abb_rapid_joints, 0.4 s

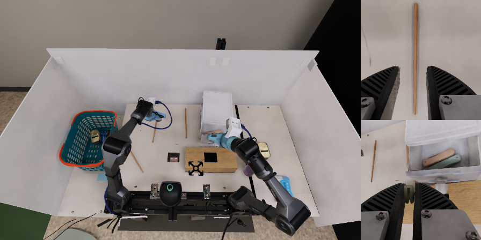R joints 36 52 -66 -11 66 47, 230 -169 426, 63 25 -74, -4 -94 -35, 11. L joints -18 109 -91 5 56 -17, 444 161 245, 34 -3 -94, -6 -100 1, 32. Camera -193 -8 1178, 56 1 -83, 1 -100 0
T_ROB_R: MoveAbsJ [36.2,52.3,-65.6,-11.4,66.3,46.9], vmax, fine, tool0;
T_ROB_R: g_MoveTo 10.9;
T_ROB_L: MoveAbsJ [-18.4,109.2,-90.7,5.1,56.3,-17.1], vmax, fine, tool0;
T_ROB_L: g_MoveTo 31.7;

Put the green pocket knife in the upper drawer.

T_ROB_R: MoveAbsJ [-2.7,60.2,-68.4,26.1,64.2,-2.4], vmax, fine, tool0;
T_ROB_R: g_MoveTo 0.0;
T_ROB_L: g_MoveTo 30.1;
